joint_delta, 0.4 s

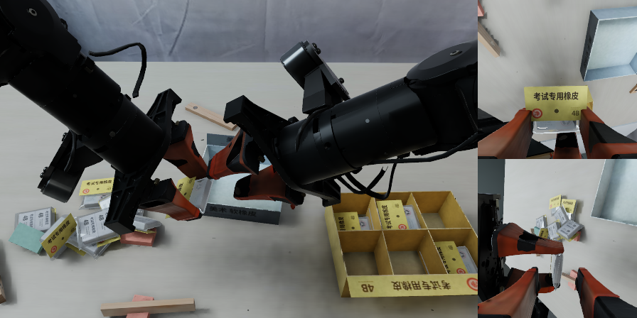R joints 27 95 -52 76 40 -30, 284 2 157, 19 77 -60, 6 -62 -78, 39. L joints -16 98 -64 -42 53 -78, 283 47 132, 3 -57 -82, 98 -16 14, 44. Camera -11 -12 476, 71 2 -71, 2 -100 -1

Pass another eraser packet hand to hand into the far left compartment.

R503501505505495503501 L484499474480503474456
